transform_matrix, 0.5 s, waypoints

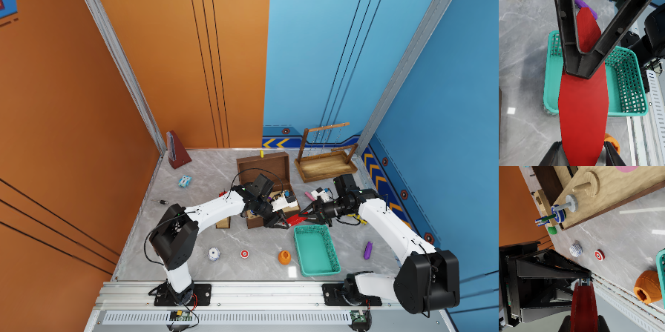R 226 -136 175, 5 83 -56, -29 -53 -80, 19. L 212 -74 145, -23 -76 -61, -93 -2 37, 33. Camera -127 59 879, 65 1 -76, 0 -100 -1
right matrix: 0.956 -0.290 0.046 0.226 -0.200 -0.527 0.826 -0.136 -0.216 -0.799 -0.561 0.175; gripper: 0.019
left matrix: 0.295 -0.927 -0.230 0.212 -0.651 -0.019 -0.759 -0.074 0.700 0.374 -0.609 0.145; gripper: 0.033

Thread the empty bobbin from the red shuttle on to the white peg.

right matrix: 0.960 -0.276 0.056 0.228 -0.201 -0.531 0.823 -0.136 -0.197 -0.801 -0.565 0.179; gripper: 0.000
left matrix: 0.322 -0.917 -0.235 0.206 -0.672 -0.046 -0.739 -0.054 0.667 0.396 -0.632 0.125; gripper: 0.000
